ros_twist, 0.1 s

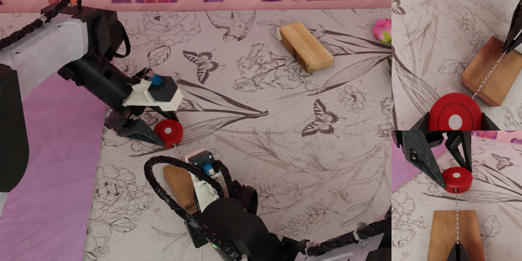R 294 30 60, 81 43 -39, 48 -88 1, 3. L 393 86 66, -29 -69 -67, -92 39 -1, 50. Camera -3 -1 703, 53 5 -85, 2 -100 -4

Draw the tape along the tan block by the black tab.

right_twist: {linear: {x: -0.096, y: -0.049, z: -0.019}, angular: {x: 0.00, y: 0.00, z: -0.03}}
right_gripper: {position: 0.000}
left_twist: {linear: {x: 0.000, y: 0.000, z: 0.000}, angular: {x: 0.00, y: 0.00, z: 0.00}}
left_gripper: {position: 0.009}
